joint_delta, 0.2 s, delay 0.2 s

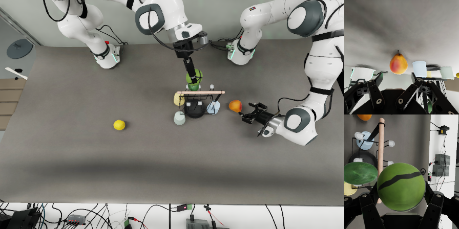R joints 33 16 28 -100 -42 143 -11, 423 110 377, 52 33 -78, 82 4 57, 75. L joints 14 43 -8 -96 -21 87 -27, 452 456 86, -68 -51 -53, 63 -77 -6, 88. Camera 797 35 936, -34 -4 -94, 0 100 -4

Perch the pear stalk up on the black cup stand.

R609636480654380441537460 L522553498557490463532499
